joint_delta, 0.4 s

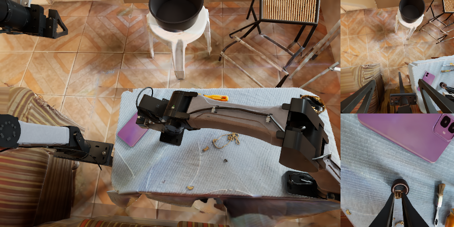R joints 79 133 115 -62 0 -9, 96 81 45, 3 16 -99, 100 -6 2, 16. L joints 11 77 99 -85 7 12, 276 436 304, 47 -3 -88, -4 -100 1, 92. Camera -84 -1 715, 35 14 -93, 16 -98 -9

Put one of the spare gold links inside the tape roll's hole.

R500499506491502492484
